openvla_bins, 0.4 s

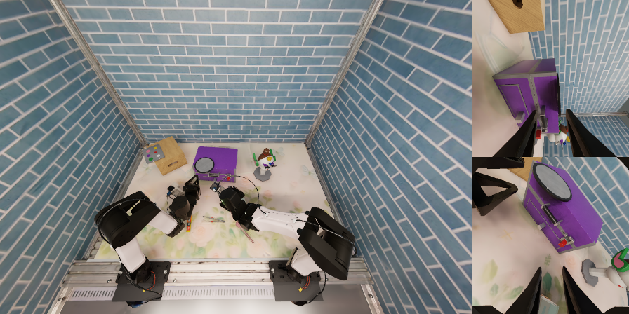R -39 162 760, -29 -27 92, 64 -77 -3, 31. L -198 112 791, 11 -74 67, 6 -67 -74, 41. Camera 801, 1 -64 -77

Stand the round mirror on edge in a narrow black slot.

127 128 128 128 129 128 90 129 125 131 128 128 127 119
